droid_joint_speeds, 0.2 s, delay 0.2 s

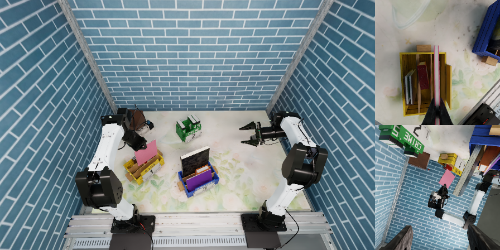R joints -12 108 93 -92 -69 52, 341 -224 255, 12 93 -35, -94 0 -34, 64. L joints 3 92 89 -80 20 45, 306 267 208, 14 -34 -93, -70 -70 15, 5. Camera -130 60 895, 65 -1 -76, -1 -100 1

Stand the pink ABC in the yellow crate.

[0.00, 0.00, 0.00, 0.00, 0.00, 0.00, 0.30, -0.07, -0.01, -0.34, 0.31, -0.03, -0.08, 1.00]
